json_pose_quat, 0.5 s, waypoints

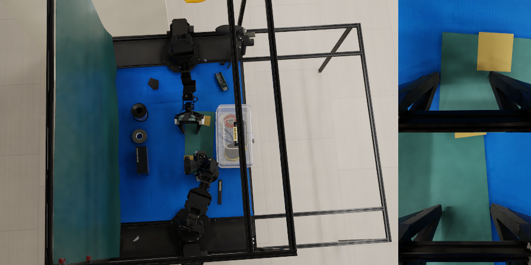R -26 -30 16, 0 75 -66, 99 -8 -9, 61. L -39 155 17, 42 -8 -90, 1 -100 9, 61. Camera -38 548 2556, -1 -22 -98, -100 6 0
{"right": {"position": [-0.026, -0.030, 0.016], "rotation": [0.309, -0.684, -0.603, -0.271], "gripper": 0.061}, "left": {"position": [-0.039, 0.155, 0.017], "rotation": [0.043, 0.975, 0.015, 0.216], "gripper": 0.061}}

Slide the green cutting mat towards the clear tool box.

{"right": {"position": [-0.032, -0.030, 0.016], "rotation": [0.309, -0.679, -0.610, -0.267]}, "left": {"position": [-0.048, 0.148, 0.019], "rotation": [0.052, 0.977, 0.017, 0.205]}}
